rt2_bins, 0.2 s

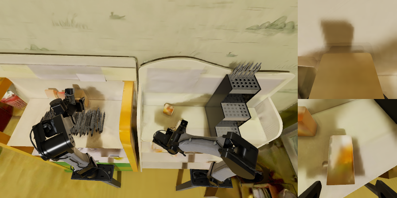R 210 -144 62, 63 -31 -71, -42 -91 3, 85. L 387 465 110, 92 1 -39, 1 -100 0, 60. Camera -106 34 910, 54 0 -84, 5 -100 2

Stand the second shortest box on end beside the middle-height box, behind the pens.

0 136 125 120 128 127 129 22 128 128 121 128 128 128 198
